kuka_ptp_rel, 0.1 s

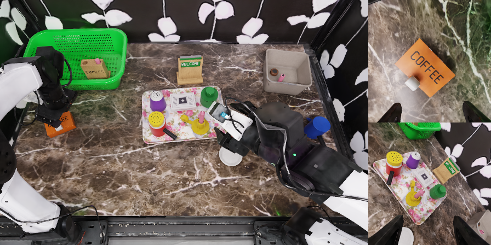R joints 39 55 42 -21 7 -29, 262 -114 220, 71 44 -55, 69 -56 45, 65. L joints 3 105 76 -56 -16 -67, 351 387 81, 5 28 -96, 96 -27 -3, 76. Camera -3 -2 719, 45 -1 -89, 0 -100 1

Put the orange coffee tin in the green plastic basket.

R: GRIP(66.2)
L: PTP_REL {A1 -0.39, A2 1.82, A3 1.71, A4 -1.36, A5 -0.44, A6 -4.44}
L: GRIP(76.8)
